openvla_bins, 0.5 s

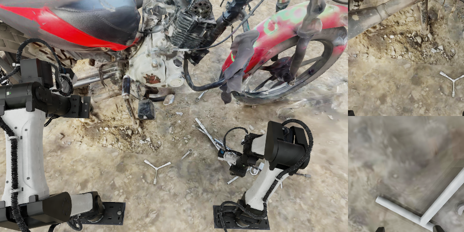R 294 268 983, -18 55 81, 49 -67 56, 41. L -326 -25 666, 2 6 100, 100 3 -2, 94. Camera 1048, 2 -53 -85

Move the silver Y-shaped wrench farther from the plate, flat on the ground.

80 131 126 134 120 135 108 128 128 128 128 128 128 255
